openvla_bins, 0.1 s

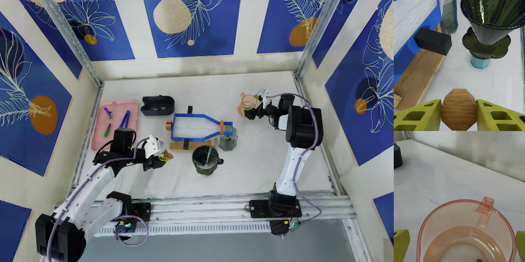R 264 -141 1069, -71 -42 56, 67 -65 36, 93. L -123 100 859, 83 6 55, 27 82 -51, 28. Camera 935, -5 -52 -86

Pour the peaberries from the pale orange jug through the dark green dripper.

128 128 128 129 128 127 255 128 128 128 128 128 128 44
